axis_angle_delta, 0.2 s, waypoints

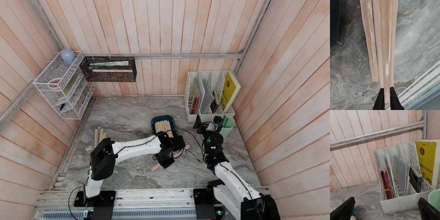R 333 -286 259, 100 -8 4, -7 -97 -21, 91. L 154 -51 86, -2 1 -100, -83 -55 1, 9. Camera -122 -53 885, 63 -1 -77, -2 -100 0

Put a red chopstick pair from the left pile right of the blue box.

right position: 0.0 0.0 0.0
left position: 0.3 -1.3 -2.9; rotation: -0.31 -0.53 0.79 1.8; gripper: 0.0
